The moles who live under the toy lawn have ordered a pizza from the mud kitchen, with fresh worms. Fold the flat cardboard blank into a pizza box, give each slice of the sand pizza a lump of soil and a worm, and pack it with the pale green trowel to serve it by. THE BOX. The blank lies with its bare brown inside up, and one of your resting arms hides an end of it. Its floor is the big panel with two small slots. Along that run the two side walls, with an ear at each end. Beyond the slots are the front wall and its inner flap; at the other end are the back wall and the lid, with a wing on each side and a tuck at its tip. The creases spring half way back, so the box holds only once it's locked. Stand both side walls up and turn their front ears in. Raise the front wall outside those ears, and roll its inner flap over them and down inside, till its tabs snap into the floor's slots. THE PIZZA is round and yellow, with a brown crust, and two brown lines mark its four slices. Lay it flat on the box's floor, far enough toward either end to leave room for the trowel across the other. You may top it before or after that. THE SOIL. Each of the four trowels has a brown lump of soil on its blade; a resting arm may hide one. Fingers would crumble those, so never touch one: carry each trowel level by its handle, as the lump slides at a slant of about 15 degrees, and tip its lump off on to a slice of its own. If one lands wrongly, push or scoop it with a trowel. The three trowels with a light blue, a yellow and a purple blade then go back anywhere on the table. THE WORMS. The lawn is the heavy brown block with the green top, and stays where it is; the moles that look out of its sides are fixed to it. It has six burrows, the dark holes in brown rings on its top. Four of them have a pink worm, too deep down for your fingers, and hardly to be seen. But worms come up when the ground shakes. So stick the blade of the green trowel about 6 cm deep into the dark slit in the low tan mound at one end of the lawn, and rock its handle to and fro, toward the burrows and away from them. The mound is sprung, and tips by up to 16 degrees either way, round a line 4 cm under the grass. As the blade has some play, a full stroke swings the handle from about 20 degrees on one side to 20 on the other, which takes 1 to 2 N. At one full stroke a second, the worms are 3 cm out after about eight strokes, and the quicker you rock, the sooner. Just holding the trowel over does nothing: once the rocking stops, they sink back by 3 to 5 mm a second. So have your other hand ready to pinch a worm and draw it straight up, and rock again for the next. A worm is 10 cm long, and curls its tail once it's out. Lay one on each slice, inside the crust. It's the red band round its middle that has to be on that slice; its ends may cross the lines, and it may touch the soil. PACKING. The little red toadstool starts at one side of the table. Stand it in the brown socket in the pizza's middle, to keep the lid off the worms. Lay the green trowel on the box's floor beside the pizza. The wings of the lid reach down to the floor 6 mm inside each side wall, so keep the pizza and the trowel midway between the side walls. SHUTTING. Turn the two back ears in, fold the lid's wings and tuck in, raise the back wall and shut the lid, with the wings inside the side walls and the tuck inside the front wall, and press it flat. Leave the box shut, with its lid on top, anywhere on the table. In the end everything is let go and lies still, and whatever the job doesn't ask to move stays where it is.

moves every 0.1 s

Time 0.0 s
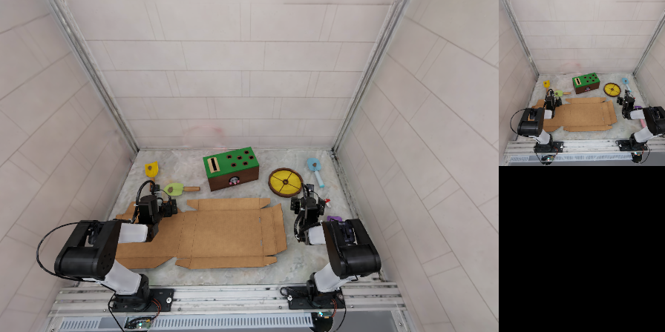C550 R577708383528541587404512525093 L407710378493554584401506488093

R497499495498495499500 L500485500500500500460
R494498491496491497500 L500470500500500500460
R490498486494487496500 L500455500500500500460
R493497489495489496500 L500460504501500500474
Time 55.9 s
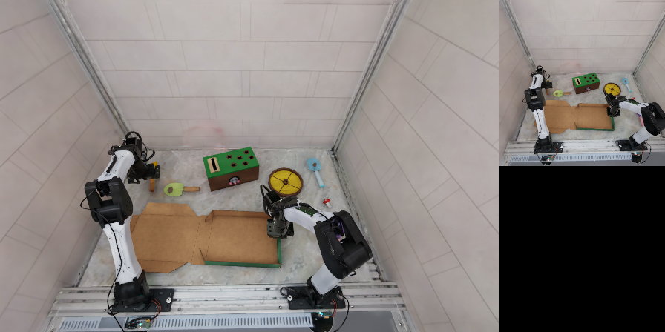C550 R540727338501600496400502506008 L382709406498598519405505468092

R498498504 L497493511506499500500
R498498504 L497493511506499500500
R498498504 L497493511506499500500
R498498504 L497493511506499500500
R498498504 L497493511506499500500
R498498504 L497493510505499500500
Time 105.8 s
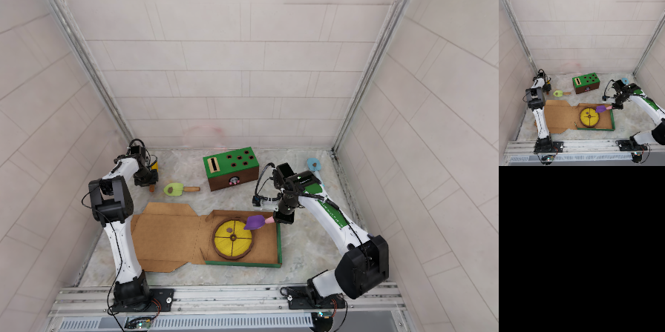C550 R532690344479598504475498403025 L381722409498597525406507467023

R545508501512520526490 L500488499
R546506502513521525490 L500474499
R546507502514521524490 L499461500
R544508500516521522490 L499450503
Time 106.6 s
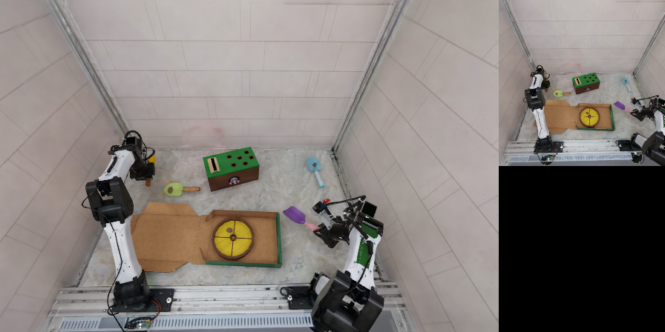C550 R572699339461581543421494439025 L382710408499598521405506471023

R539510495523522509490 L515465478502521501490
R537510495524522506490 L518467477504526501490
R538510494524523504490 L520469479506528500490
R537511493522524501490 L521473483507529500490
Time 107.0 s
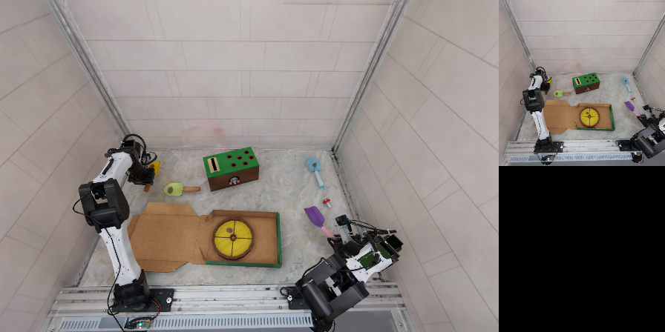C550 R587704334472570565406493467025 L387707399505598517401506491023

R537513492520525500490 L522475486508530500490
R533518491516525497490 L525476488508531500490
R532522490512525496490 L527476489508532500490
R524523494509519495490 L528476490508532499490
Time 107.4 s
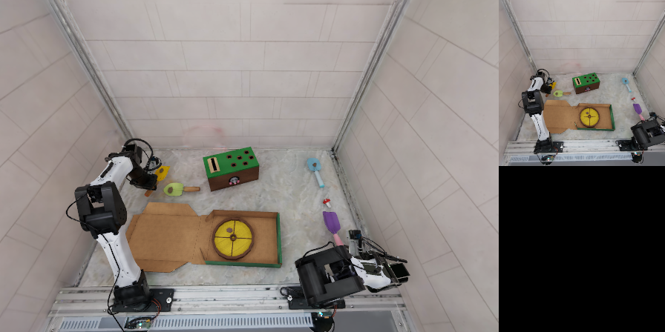C550 R598712328493564576400494496025 L395707392511598515402508519023

R519522499508513495490 L529476489508531499490
R513522503507506495490 L529477489508531499490
R510523504507503495490 L531477488507531499490
R508523505506501495490 L531478488507531498490
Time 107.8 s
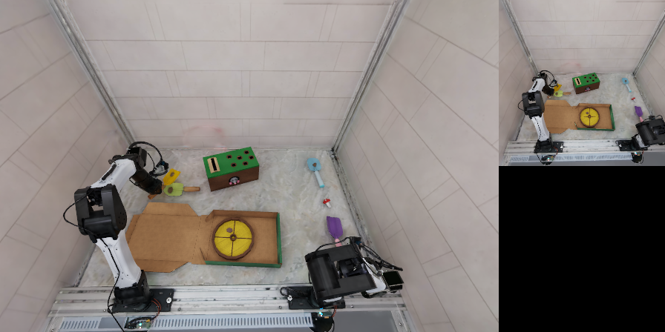C550 R601722326498563578400493503025 L404706387516598512412508546023

R507522505506501494490 L532479487507531498490
R506514505505501493490 L532480486506531498490
R504510501502501494490 L533479486506530498490
R503507498499501496490 L534479485506530497490
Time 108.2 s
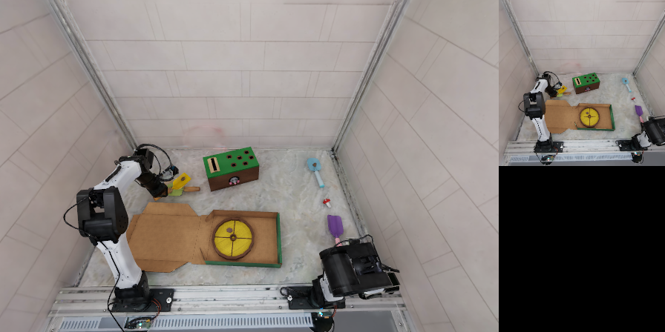C550 R603724329500557582400496503025 L413706383519598509429508570023

R501508497497501498490 L535480483505530497490
R499508497497501499490 L535481481504530497490
R498508496497501499490 L535481481503530497490
R498508496497501499490 L535482480503530497490
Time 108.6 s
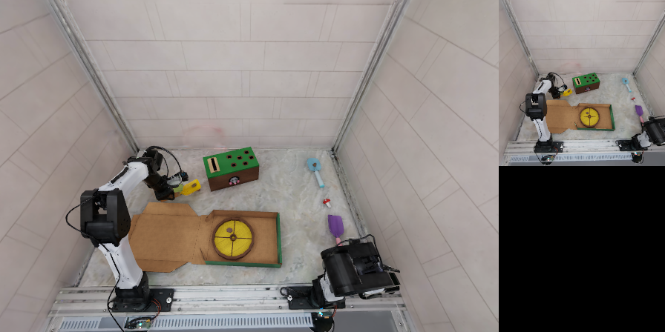C550 R603724329501556583400497503025 L423706378521598503451508587023

R497508496496501499490 L535482480503530497490
R497508496496501499490 L535482479502530496490
R497508496496501499490 L535481479502530496490
R498508496496501499490 L535481479502529496490
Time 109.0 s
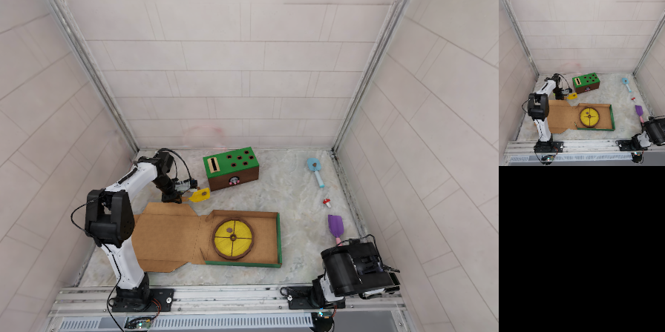C550 R603724329501556583400497503025 L433706372522598497479508597023

R498508496496501499490 L536481479502529496490
R498508496496501499490 L536481479502529496490
R498508496496501499490 L536481479501529496490
R498508496496501499490 L536480480501529496490
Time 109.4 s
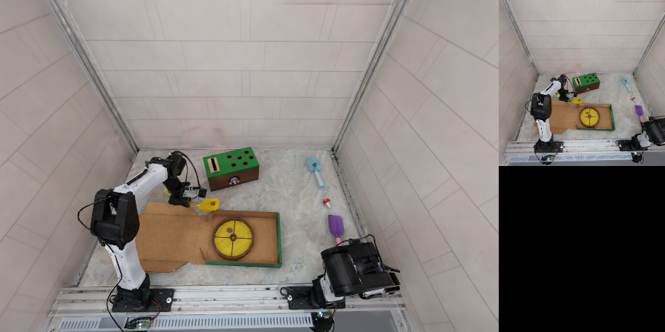C550 R604724329501556583400498503025 L444705366520597490507508599023

R497507496497501499490 L536480482501529496490
R497507496497501500490 L536482483501529496490
R497507497497501501490 L536485482499528496490
R497507497497501501490 L535488480498528497490
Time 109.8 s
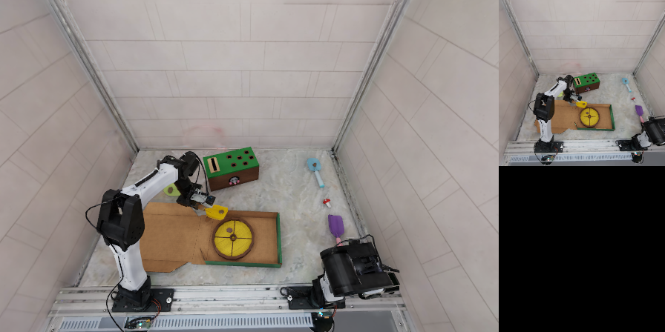C550 R604724329502556583400498503025 L455703361518598487536506593023

R496507497497501501490 L535489480497528497490
R497507496497501501490 L531488480499526499490
R497506496497501501490 L528486482501523500490
R496506496496500501490 L519487485505517504490
